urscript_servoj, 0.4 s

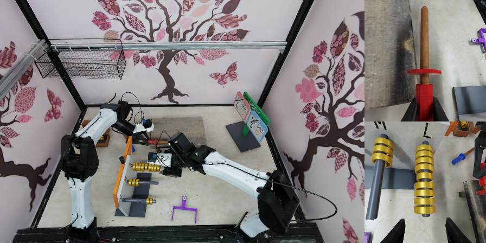R joints 47 87 65 -30 -16 -38, 241 19 162, 21 63 -75, 98 -7 21, 54. L joints -12 125 109 -76 47 84, 385 103 135, -16 -70 -69, -99 12 11, 20. Camera -124 -51 889, 64 -2 -77, -2 -100 0
servoj([0.8258, 1.5199, 1.1348, -0.5190, -0.2856, -0.6631]) # right
rq_move(107) # right
servoj([-0.2022, 2.1830, 1.9079, -1.3280, 0.8125, 1.4618]) # left
rq_move(201) # left

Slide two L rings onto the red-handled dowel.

servoj([0.8258, 1.5187, 1.1339, -0.5190, -0.2850, -0.6637]) # right
servoj([-0.2099, 2.2061, 1.9240, -1.4124, 0.8317, 1.4643]) # left
rq_move(255) # left
